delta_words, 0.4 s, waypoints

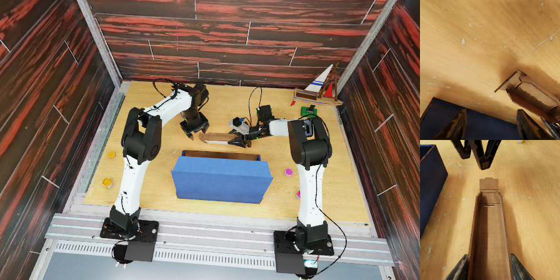R 102 857 572, -87 48 7, 8 0 100, 44. L -46 815 561, 14 99 -3, 83 -10 55, 55. Camera 883, 1 84 55, 100 -1 0

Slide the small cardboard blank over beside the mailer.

R left 4 down 11 near 2 ccw 1 tipleft 2 close 2 L right 5 down 3 away 21 tipnear 1 ccw 10 tipright 1 open 5
